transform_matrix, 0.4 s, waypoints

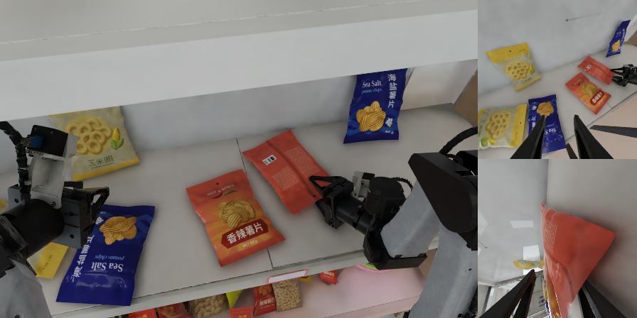R 371 -149 35, 81 49 -32, -26 -20 -95, 57. L 233 265 278, 80 -29 -52, -33 -94 1, 41. Camera -63 69 682, 64 -5 -76, -8 -100 0
right matrix: 0.533 -0.256 0.806 0.371 -0.845 -0.203 0.494 -0.149 0.037 -0.945 -0.325 0.035; gripper: 0.057
left matrix: 0.496 -0.332 0.802 0.233 -0.169 -0.943 -0.286 0.265 0.851 0.007 -0.524 0.278; gripper: 0.041

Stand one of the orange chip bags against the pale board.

right matrix: 0.513 -0.324 0.795 0.377 -0.858 -0.182 0.480 -0.145 -0.011 -0.928 -0.371 0.032; gripper: 0.040
left matrix: 0.497 -0.332 0.802 0.232 -0.169 -0.943 -0.286 0.265 0.851 0.007 -0.524 0.278; gripper: 0.040
